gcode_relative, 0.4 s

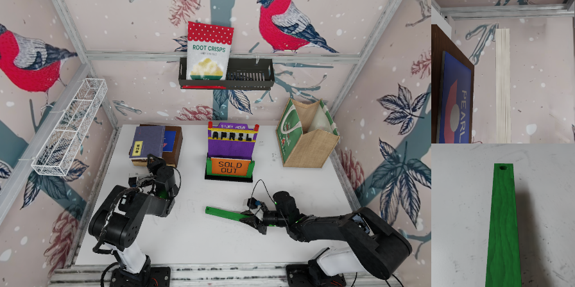R 197 -64 55, 22 85 -48, 95 -29 -7, 22. L 404 306 174, 84 53 -5, 6 1 100, 8. Camera -128 72 919, 63 -3 -78, -2 -100 2

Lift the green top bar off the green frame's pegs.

T1 G91 G1 X47.5 Y0.9 Z-15.9 A0.4 B-0.2 C-1.0 S0.0
T2 G91 G1 X0.0 Y0.0 Z0.0 A0.0 B0.0 C0.0 S0.0
